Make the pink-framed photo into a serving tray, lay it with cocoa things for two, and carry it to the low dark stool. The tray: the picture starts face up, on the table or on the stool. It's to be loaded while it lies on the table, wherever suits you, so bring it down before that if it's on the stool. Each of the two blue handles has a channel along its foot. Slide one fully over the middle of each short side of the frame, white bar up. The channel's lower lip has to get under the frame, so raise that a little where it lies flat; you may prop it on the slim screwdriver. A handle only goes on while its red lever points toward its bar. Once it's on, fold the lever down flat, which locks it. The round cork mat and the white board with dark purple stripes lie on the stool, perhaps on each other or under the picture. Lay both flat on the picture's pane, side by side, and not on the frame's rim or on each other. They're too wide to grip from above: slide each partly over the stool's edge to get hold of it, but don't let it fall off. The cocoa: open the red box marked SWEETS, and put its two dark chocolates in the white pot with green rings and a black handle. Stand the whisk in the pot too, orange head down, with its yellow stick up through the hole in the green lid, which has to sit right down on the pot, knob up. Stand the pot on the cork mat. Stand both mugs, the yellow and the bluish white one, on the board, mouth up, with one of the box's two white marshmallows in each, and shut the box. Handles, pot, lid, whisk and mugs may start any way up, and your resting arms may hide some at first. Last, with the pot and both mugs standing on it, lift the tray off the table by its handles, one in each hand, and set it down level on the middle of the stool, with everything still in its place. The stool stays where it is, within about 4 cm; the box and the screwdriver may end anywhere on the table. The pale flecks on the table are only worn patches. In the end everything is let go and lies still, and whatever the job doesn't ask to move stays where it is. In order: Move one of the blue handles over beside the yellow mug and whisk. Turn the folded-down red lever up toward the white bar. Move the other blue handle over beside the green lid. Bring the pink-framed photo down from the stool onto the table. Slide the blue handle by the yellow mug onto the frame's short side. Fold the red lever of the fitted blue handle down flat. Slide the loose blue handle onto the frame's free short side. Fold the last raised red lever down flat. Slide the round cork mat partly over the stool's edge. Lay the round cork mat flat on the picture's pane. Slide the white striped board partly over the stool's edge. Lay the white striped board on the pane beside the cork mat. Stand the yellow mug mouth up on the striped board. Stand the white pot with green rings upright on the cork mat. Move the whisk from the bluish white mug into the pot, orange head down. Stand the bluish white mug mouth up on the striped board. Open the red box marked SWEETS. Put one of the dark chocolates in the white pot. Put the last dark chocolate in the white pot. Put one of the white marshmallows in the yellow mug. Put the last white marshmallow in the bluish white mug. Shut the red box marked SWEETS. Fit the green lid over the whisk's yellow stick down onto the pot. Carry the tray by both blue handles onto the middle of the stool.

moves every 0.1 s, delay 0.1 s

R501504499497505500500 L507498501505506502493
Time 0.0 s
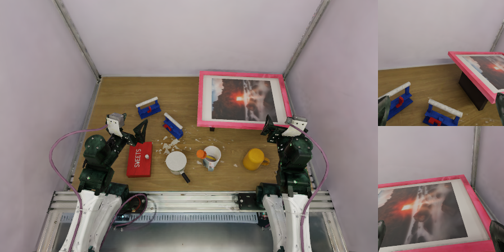C560 R587666350507505600599514492090 L453658355544507589588481457090

R502507498494509499500 L513496502510511503493
R477505499490503498491 L517512511512517506477
R457500501488497497491 L520525518514520509481
R437491501487492495486 L521539523514523512468
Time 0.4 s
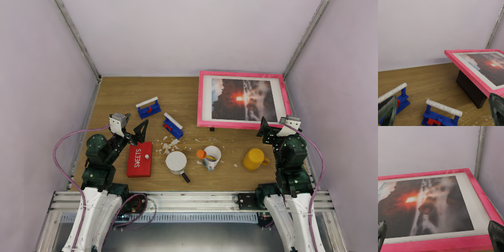C560 R579668350502512599599512497084 L454663357550507586586483451071

R433488500487492494492 L524543523516526513479
R436489500487494493487 L525543521517528513466
R437489500488495493492 L525543520518528512479
R437491501488494493487 L523540519516526511470
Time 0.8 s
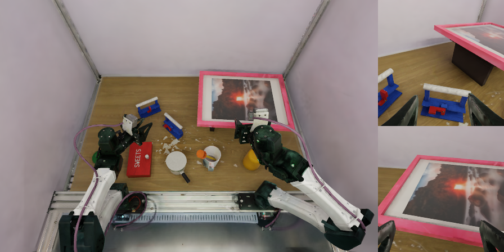C560 R549666350480530593598505520066 L461691368567517572574488434025

R433492502488491494492 L521538519515525509483
R431500506486487494488 L516519514516519507481
R430507509485485494493 L512505512517515505493
R430519513483482494489 L508484510518511503500
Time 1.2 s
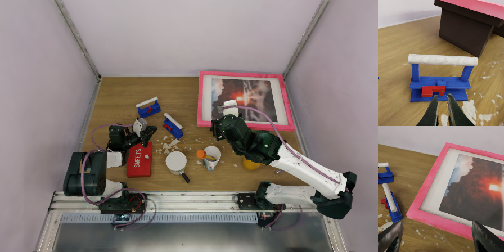C560 R529665352473543586595500530055 L465710372577524559562488423001

R430524514483479494493 L506475509518508501500
R437535518483478494491 L504478505514506501500
R444543523483478493495 L503482503510504500500
R455548527484480493494 L502486503508503500500
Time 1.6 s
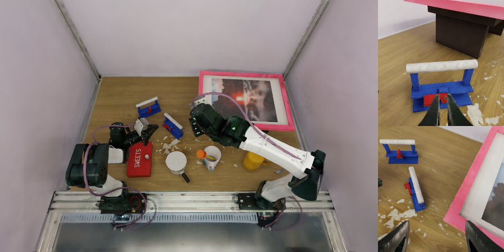C560 R509676357464561570589500546043 L467708373580520557558496419000

R458546530486481495500 L502487503507503500500
R462537527489483497500 L501488503506502500500
R466529525491484499500 L501492503504502500500
R470521521493486500500 L500496501
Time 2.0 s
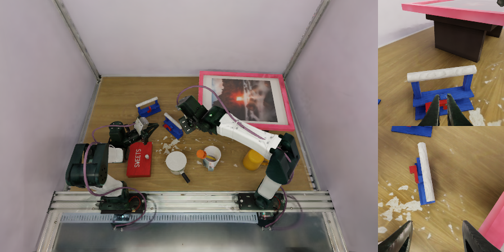C560 R499694365462577551581501559039 L467705374581517556556501417000

R474516520495488501500
R478513518496490501500
R481512517496491501500
R484508515497492501495
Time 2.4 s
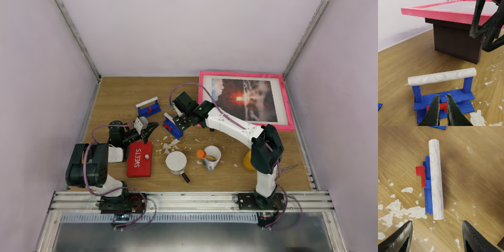C560 R492703370459582540575505566039 L468704374582516555555502417000

R487506514498494500495
R491502510499495500500
R494499508500496500500
R498497505
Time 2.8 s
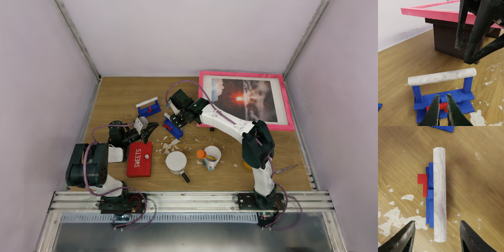C560 R489707374457583536571506570034 L468704374582516555555502417000

R500495504
R500494504
R500494504
R500494504
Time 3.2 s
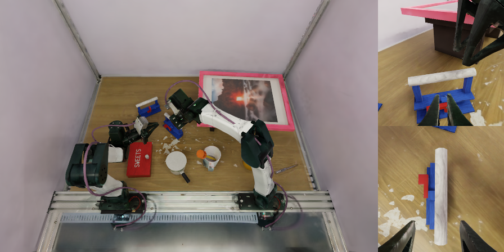C560 R488707374457583535570506571034 L468704374582516555555502417000

R501494504
R501497502
hold
hold
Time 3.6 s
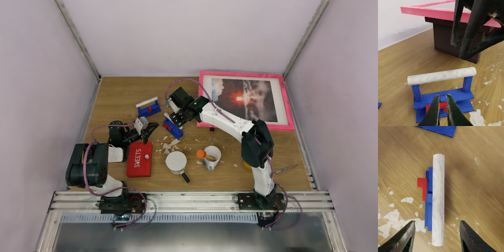C560 R488705375456582536570506571034 L468704374582516555555502417000

hold
hold
hold
hold
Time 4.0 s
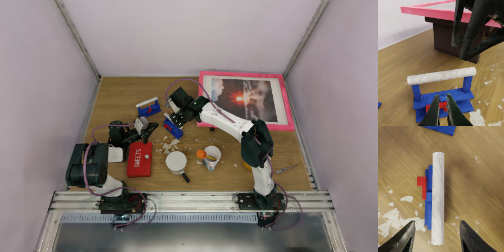C560 R488706375456583536570506571034 L468704374582516555555502417000

R497503502
R494506505
R491515508
R489522511
R488525512
R487523513
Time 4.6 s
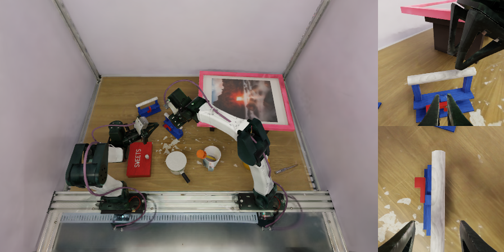C560 R487711377458584534570506571034 L468704374582516555555502417000

R487518513502500503500
R488514512503500503500
R490509510503500503500
R492504509503500503500
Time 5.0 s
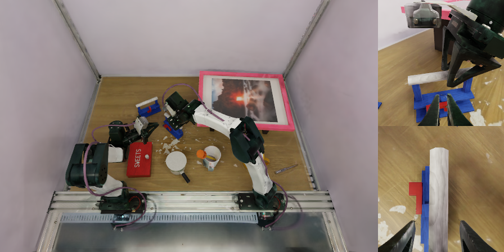C560 R485719379459585533570506571034 L468704374582516555556502417000

R494499507503500503500
R495497506502500502500
R496497505502500502500
R496497505
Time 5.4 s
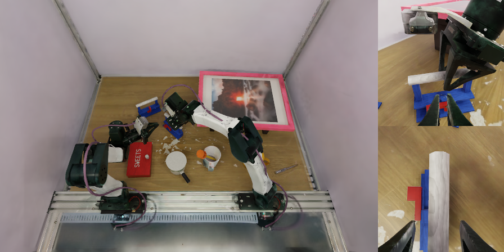C560 R483720380458584534570506571034 L467704374582516555556502417000

R498498503
R498499503
R499499503501501501466
R499499502501501501466
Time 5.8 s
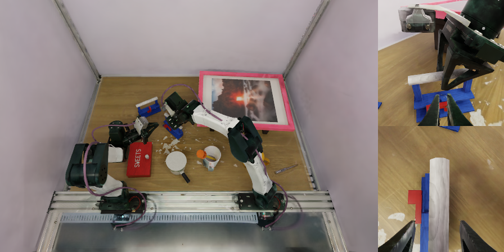C560 R483719380457583535570506571020 L467704374582516555556502417000

R500500501501501501481
R500500501500500500485
R500500500500500500485
R501501500500500500485
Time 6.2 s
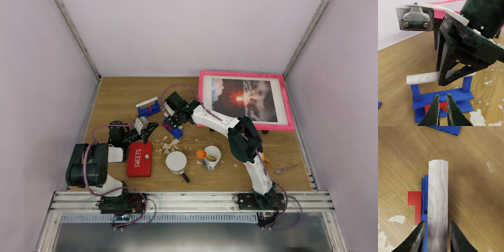C560 R482719381456583535570506571016 L467704374582516555556502417000

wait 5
R501501499
R501501498
hold
R501501498
R501501498
R501501498
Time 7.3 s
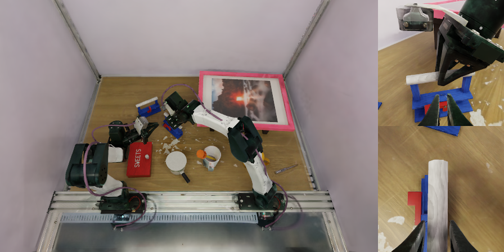C560 R482719381456583535570507571016 L467704374582516555556502417000

R501501498
R500501498
R503498496498500498490
R506495493497501497490
R508482494497502497490
R509468494497504497490
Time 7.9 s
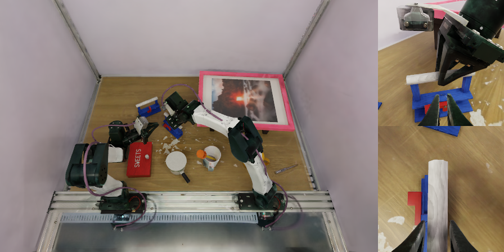C560 R483719381456583535570507571016 L467704374582516555556502417000

R514453492497508498490
R517440493500512500490
R518434494502514502490
R520428494504515503490
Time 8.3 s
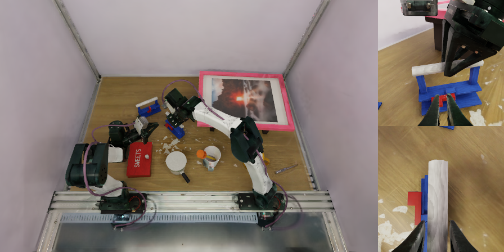C560 R486713379461586533573507568016 L467704374582516555556502417000

R515433498505513504490
R511443499505510504490
R508460499504507503490
R506472498503505502490
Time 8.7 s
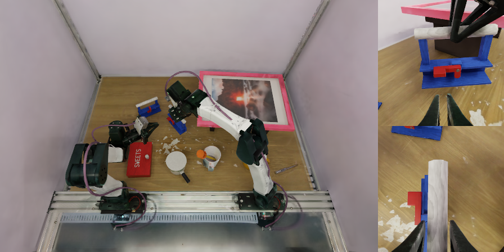C560 R489700378462584539579508561016 L467704374582516555556502417000

R505477499503504501490
R503476500504503502490
R503475500504503502490
R502475500504503502490
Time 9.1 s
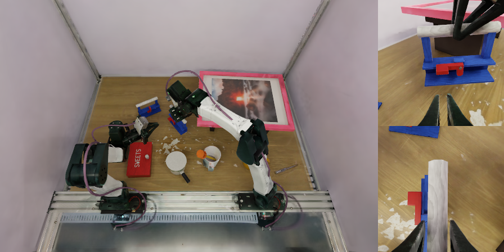C560 R489700378464585538580507559016 L467704374582516555556502417000

R501475500504502503490
R500479501504502503490
R499487499502501502490
R498498499
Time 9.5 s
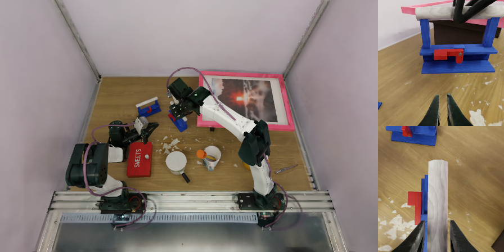C560 R490694378463582543582507557016 L467704374582516555556502417000

R498505500
R499509500
R499509501
R499509501
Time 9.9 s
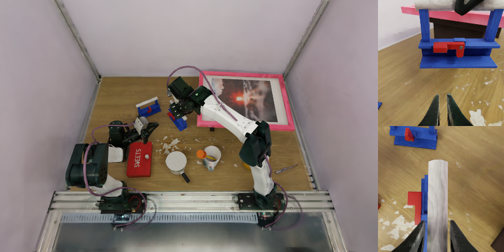C560 R490692378462582543582508557016 L467704374582516555556502417000

R499508501
R499508501
R499508501
R499508501
R499507501
R499504501
hold
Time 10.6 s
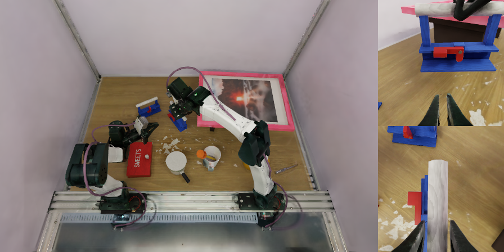C560 R490694378463583543582507557016 L467704374582516555556502417000

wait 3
L502501503500499500500
L504501507500498500500
L511501512
L516501517
